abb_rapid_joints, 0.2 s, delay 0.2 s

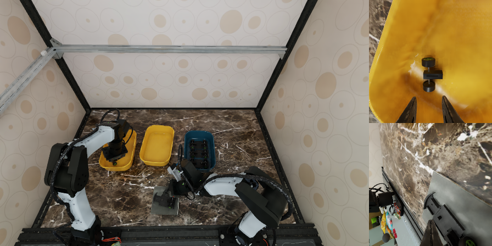R joints 49 92 36 7 -32 49, 167 25 45, -4 77 -63, 20 -61 -76, 0. L joints -11 109 78 -62 -17 -44, 339 291 54, 0 30 -95, 55 -80 -25, 33. Camera -116 -44 866, 65 -2 -76, -2 -100 2
T_ROB_R: MoveAbsJ [49.1,92.3,35.7,7.5,-32.4,48.5], vmax, fine, tool0;
T_ROB_R: g_MoveTo 0.0;
T_ROB_L: MoveAbsJ [-10.8,109.0,78.1,-62.0,-17.3,-44.3], vmax, fine, tool0;
T_ROB_L: g_MoveTo 33.1;

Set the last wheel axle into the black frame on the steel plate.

T_ROB_L: MoveAbsJ [-9.8,109.9,73.5,-56.0,-17.3,-43.7], vmax, fine, tool0;
T_ROB_L: g_MoveTo 33.4;
